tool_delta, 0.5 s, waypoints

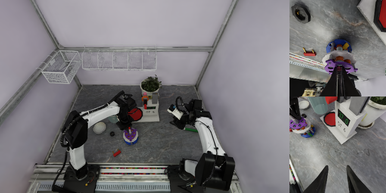R 184 715 402, -53 76 39, 58 -1 82, 44. L -108 785 366, 16 96 -21, 78 0 63, 9. Camera 886, 0 77 64, 100 0 0

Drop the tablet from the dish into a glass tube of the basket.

R500500500500500500499 L502499498501501505494
